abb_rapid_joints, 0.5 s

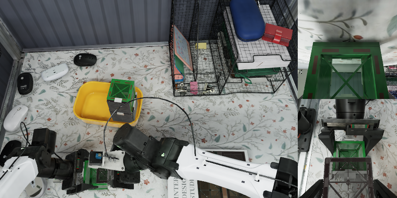R joints 61 99 72 -24 -17 -24, 177 120 137, 2 67 -74, 100 0 3, 74. L joints 1 77 36 -50 44 -88, 183 185 62, 0 -72 -70, 100 0 0, 77. Camera -5 11 864, 49 -1 -87, -5 -100 -1
T_ROB_R: MoveAbsJ [60.8,98.7,72.2,-24.0,-17.0,-23.7], vmax, fine, tool0;
T_ROB_R: g_MoveTo 73.8;
T_ROB_L: MoveAbsJ [0.9,77.0,36.0,-50.3,44.1,-88.0], vmax, fine, tool0;
T_ROB_L: g_MoveTo 77.0;

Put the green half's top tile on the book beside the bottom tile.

T_ROB_R: MoveAbsJ [56.2,81.8,53.5,-23.1,-20.3,-27.6], vmax, fine, tool0;
T_ROB_R: g_MoveTo 63.5;
T_ROB_L: MoveAbsJ [1.4,76.7,36.6,-51.6,42.0,-87.1], vmax, fine, tool0;
T_ROB_L: g_MoveTo 35.8;
